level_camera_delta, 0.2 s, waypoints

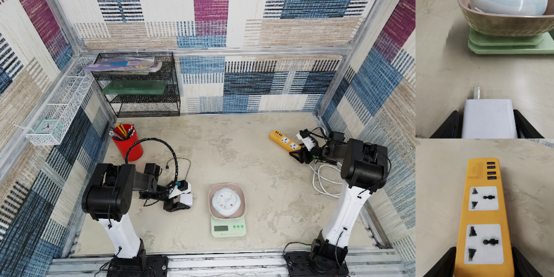R 419 859 634, -54 59 60, 75 3 66, 63. L -96 859 384, 82 57 2, 3 -1 -100, 63. Camera 875, -1 77 64, 100 1 0

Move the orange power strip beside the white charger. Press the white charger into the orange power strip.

R501497502501500500493 L499501502501499501494
